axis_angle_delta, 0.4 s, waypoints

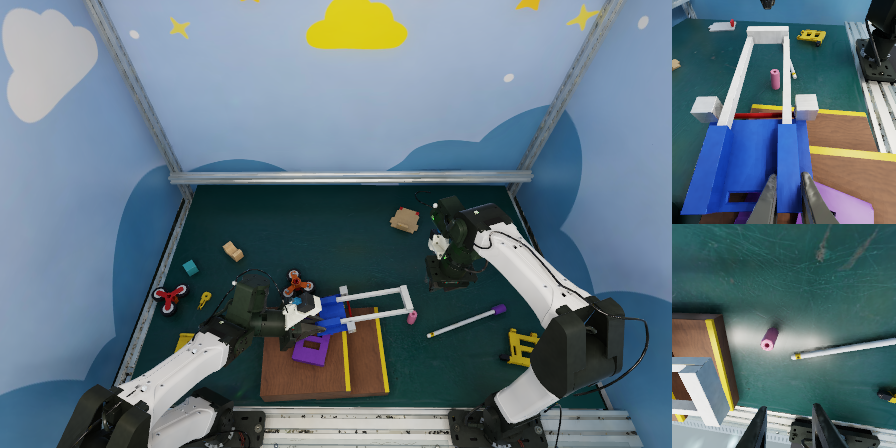R 268 -196 165, -1 11 -99, 7 -99 -11, 34. L 192 83 129, 16 -88 -45, -98 -18 1, 15. Camera -126 36 892, 63 1 -78, 0 -100 -1

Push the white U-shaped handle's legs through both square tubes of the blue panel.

right position: -1.4 1.6 -2.0; rotation: 0.86 0.42 0.28 23.5; gripper: 3.5
left position: -0.1 0.0 -0.2; rotation: 0.52 -0.29 -0.80 0.9; gripper: 0.0
